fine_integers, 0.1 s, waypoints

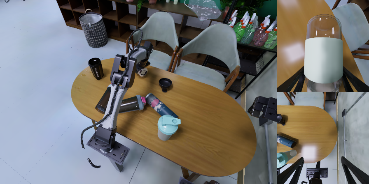R 276 -282 315, 48 -1 -88, 1 -100 2, 93. L 562 340 55, 34 34 -87, 88 -44 17, 80. Camera -119 3 714, 56 28 -78, 46 -89 0
27567,-28245,31532,30291,153,7680,9320,56188,34050,5533,-24693,-16044,-7440,7997

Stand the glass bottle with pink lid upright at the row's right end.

27565,-28242,31532,30292,154,7680,9320,56345,34227,9044,-24412,-16117,-7997,5470
